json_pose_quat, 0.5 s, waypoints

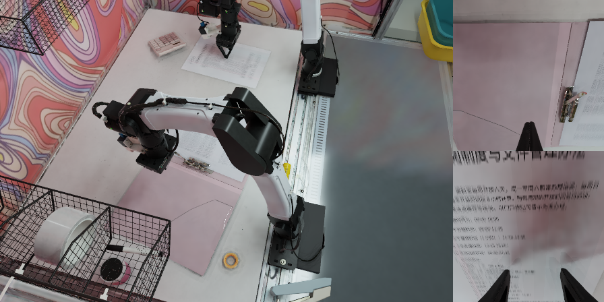R 322 -329 24, 1 0 -100, -10 -100 0, 53. L 361 238 96, -2 0 -100, -18 -98 0, 0. Camera 101 560 810, 13 -49 -86, -97 -25 0
{"right": {"position": [0.322, -0.329, 0.024], "rotation": [0.000, -0.999, 0.049, -0.005], "gripper": 0.053}, "left": {"position": [0.361, 0.238, 0.096], "rotation": [0.002, 0.996, -0.089, -0.009], "gripper": 0.000}}

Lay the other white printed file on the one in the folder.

{"right": {"position": [0.313, -0.329, 0.012], "rotation": [0.001, -0.999, 0.047, 0.016], "gripper": 0.054}, "left": {"rotation": [0.003, 0.996, -0.086, -0.008]}}
